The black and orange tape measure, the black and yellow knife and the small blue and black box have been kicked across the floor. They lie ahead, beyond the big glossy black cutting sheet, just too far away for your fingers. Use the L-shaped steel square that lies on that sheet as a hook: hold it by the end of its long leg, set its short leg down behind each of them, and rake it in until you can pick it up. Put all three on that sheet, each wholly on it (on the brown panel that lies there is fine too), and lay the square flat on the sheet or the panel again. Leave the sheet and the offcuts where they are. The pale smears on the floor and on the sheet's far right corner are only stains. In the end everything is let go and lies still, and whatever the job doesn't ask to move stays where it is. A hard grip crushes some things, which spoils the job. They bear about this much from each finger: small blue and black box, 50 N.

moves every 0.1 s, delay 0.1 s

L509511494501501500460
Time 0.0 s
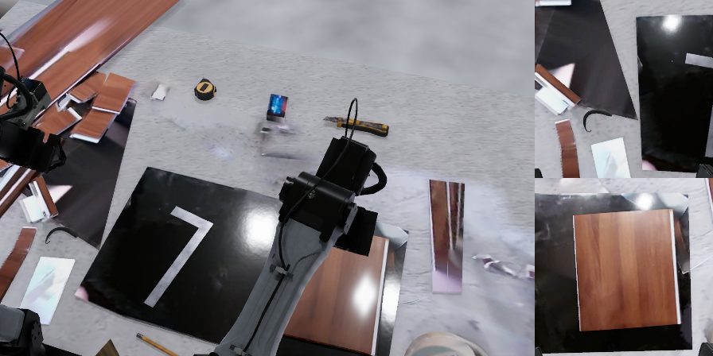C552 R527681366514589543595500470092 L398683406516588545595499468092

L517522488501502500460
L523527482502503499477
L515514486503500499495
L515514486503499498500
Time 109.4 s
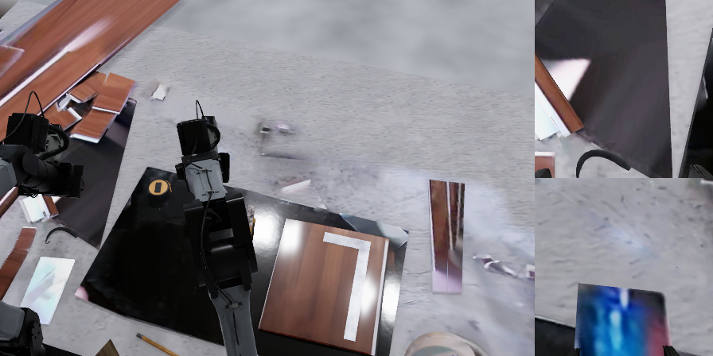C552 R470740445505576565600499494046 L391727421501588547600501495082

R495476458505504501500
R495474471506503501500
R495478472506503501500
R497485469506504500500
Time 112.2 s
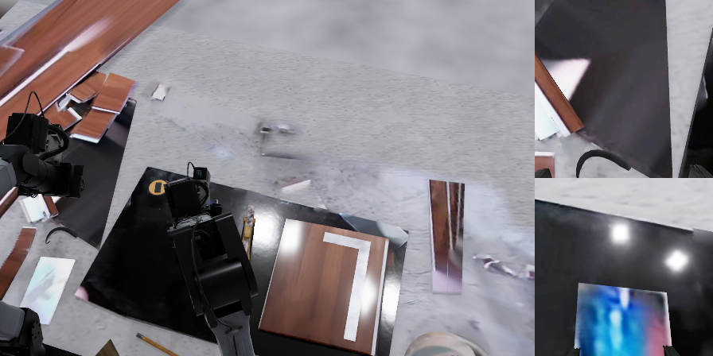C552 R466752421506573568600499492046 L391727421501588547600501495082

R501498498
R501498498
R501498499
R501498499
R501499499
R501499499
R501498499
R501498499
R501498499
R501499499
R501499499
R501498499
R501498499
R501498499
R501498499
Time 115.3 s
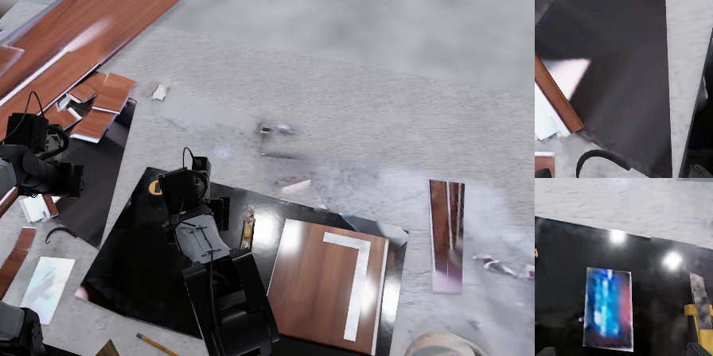C552 R469730410507573568600499490076 L391727421501588547600501495082

R500498498
R499497498
R499497499
R499496499
R499496499
R499496499
R499496499
R499496499
R499496500
R499495500
R499495500
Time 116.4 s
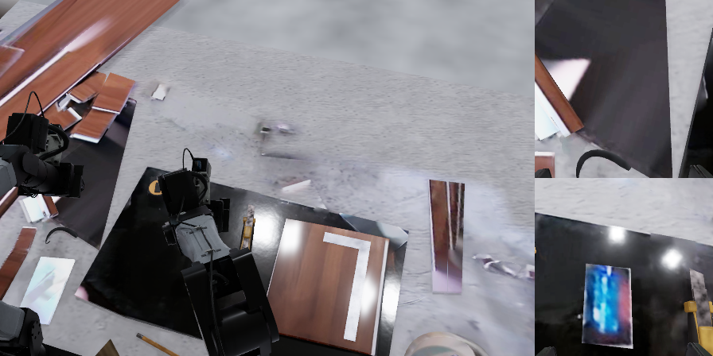C552 R469731410507573568600499490076 L391727421501588547600501495082

R499495501
R499495501
R500496501
R500496501
R500496501
R500496501
R500496501
R500496501
R500497501
R499498501
R500499500
R500499501
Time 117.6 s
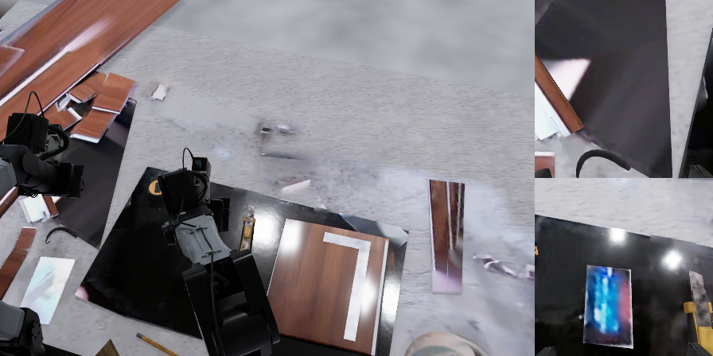C552 R469730410507573568600499490076 L391727421501588547600501495082

hold
hold
hold
hold
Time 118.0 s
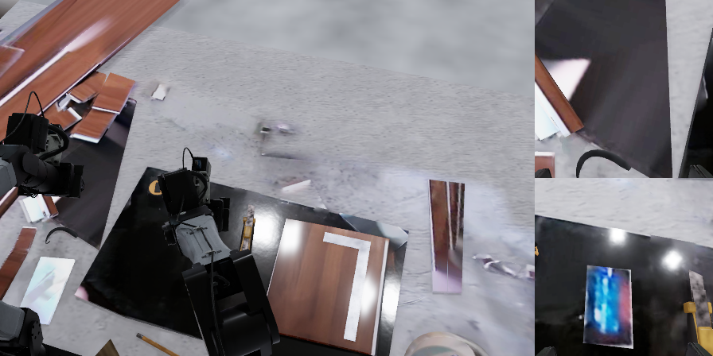C552 R469730410507573568600499490076 L391727421501588547600501495082

hold
hold
hold
hold
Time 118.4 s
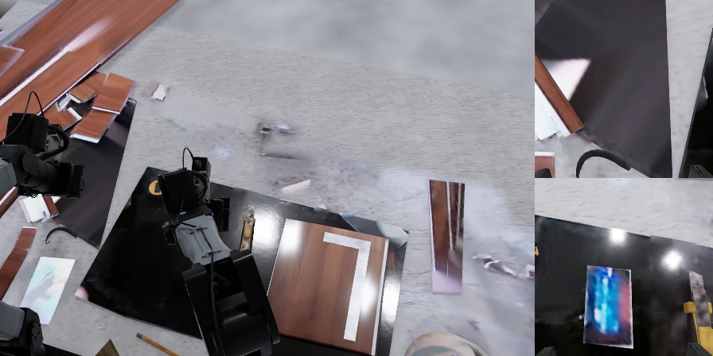C552 R469730410507573568600499490076 L391727421501588547600501495082

hold
hold
hold
hold
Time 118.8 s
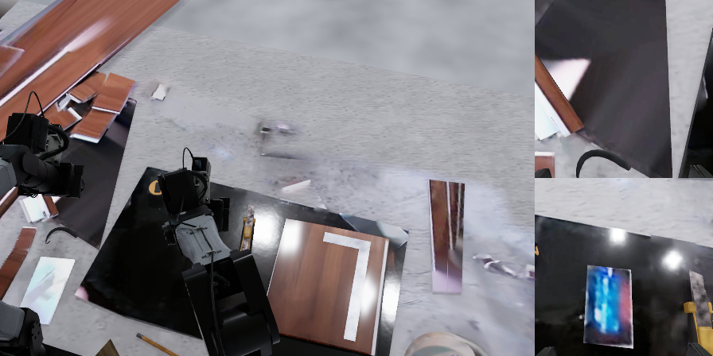C552 R469730410507573568600499490076 L391727421501588547600501495082

done
